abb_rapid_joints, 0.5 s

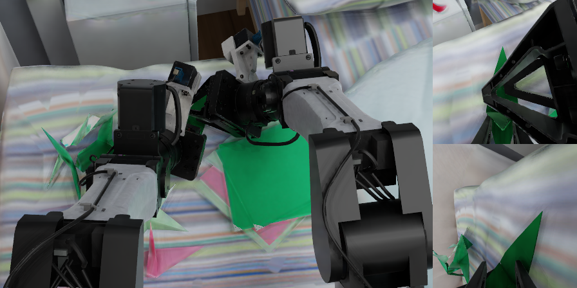R joints -5 138 98 -21 -45 25, 547 -65 25, 41 68 -61, -11 -62 -77, 33. L joints -15 127 78 2 13 13, 517 -41 19, 58 -39 -72, -55 -83 1, 25. Camera 63 13 810, 47 -11 -87, -22 -98 0
T_ROB_R: MoveAbsJ [-4.6,138.2,98.3,-20.6,-45.2,25.4], vmax, fine, tool0;
T_ROB_R: g_MoveTo 33.4;
T_ROB_L: MoveAbsJ [-15.4,127.1,77.8,1.8,13.1,12.8], vmax, fine, tool0;
T_ROB_L: g_MoveTo 25.0;

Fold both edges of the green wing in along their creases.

T_ROB_R: MoveAbsJ [-4.6,138.4,98.1,-22.8,-45.0,25.3], vmax, fine, tool0;
T_ROB_R: g_MoveTo 33.5;
T_ROB_L: MoveAbsJ [-15.8,127.4,81.1,-1.2,12.5,12.1], vmax, fine, tool0;
T_ROB_L: g_MoveTo 24.6;
